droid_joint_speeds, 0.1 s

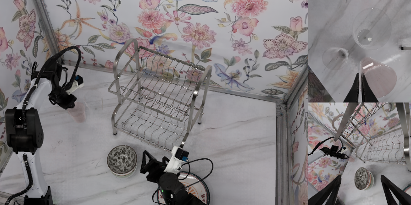R joints 61 50 28 9 28 51, 221 -64 231, 82 53 -21, 26 -68 -69, 88. L joints 12 116 99 -61 13 36, 435 361 112, 25 -18 -95, -43 -90 6, 5. Camera -251 -175 1204, 58 14 -80, 24 -97 0

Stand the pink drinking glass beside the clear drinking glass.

[0.04, -0.08, -0.04, -0.06, 0.06, -0.23, 0.05, 0.01, 0.00, -0.17, 0.17, 0.01, 0.01, 0.99]
